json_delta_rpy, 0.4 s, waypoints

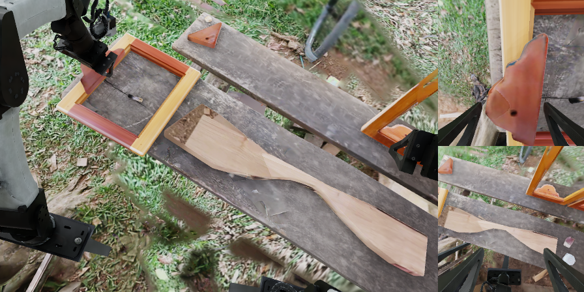R 280 -350 314, 51 2 -86, 3 -100 -1, 94. L 432 376 41, 15 -4 -99, -23 -97 1, 94. Camera -5 17 712, 43 -5 -90, 26 -95 17

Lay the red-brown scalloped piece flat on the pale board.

{"left": {"position": {"x": -0.6, "y": 0.0, "z": -3.9}, "rotation": {"roll": -0.1, "pitch": -0.5, "yaw": 0.8}}}
